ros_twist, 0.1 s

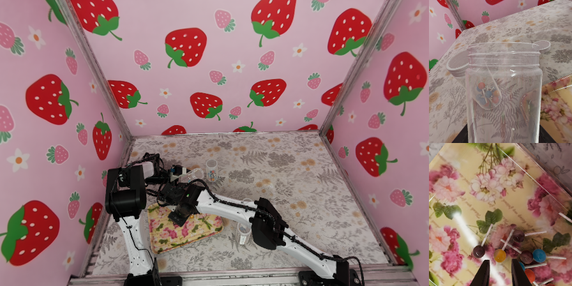R 245 234 42, 16 32 -93, 86 -51 -3, 24. L 397 186 91, 12 -95 -28, -96 -3 -29, 54. Camera -104 77 866, 68 0 -74, -3 -100 -2

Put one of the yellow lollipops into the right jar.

right_twist: {linear: {x: 0.000, y: 0.000, z: 0.000}, angular: {x: 0.01, y: 0.03, z: -0.03}}
right_gripper: {position: 0.024}
left_twist: {linear: {x: 0.000, y: 0.000, z: 0.000}, angular: {x: 0.00, y: 0.00, z: 0.00}}
left_gripper: {position: 0.014}
